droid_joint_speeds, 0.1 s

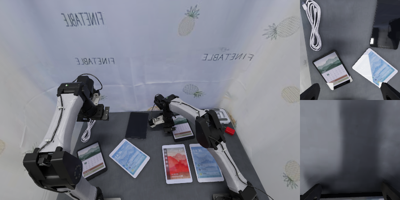R joints 34 145 126 -70 2 -66, 412 -40 14, 2 0 -100, 99 15 2, 91. L joints 2 95 103 -85 2 2, 331 317 241, 20 -1 -98, -1 -100 1, 92. Camera -76 54 812, 67 0 -74, -3 -100 -3

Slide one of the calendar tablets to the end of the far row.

[0.00, -0.10, -0.20, 0.13, -0.01, 0.01, 0.00, 0.01, 0.02, 0.03, -0.06, 0.03, 0.02, 0.00]
